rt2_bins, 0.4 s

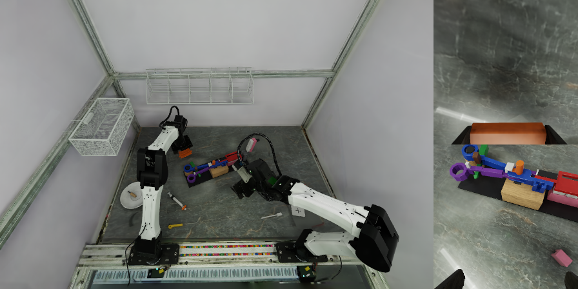R 259 -60 155, 49 46 -74, 67 -74 -2, 92. L 510 232 66, 23 -2 -97, 42 -90 12, 65. Camera -114 58 871, 64 -2 -77, -2 -100 1

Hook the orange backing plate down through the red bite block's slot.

0 96 140 123 135 118 151 0 101 107 140 109 146 135 108
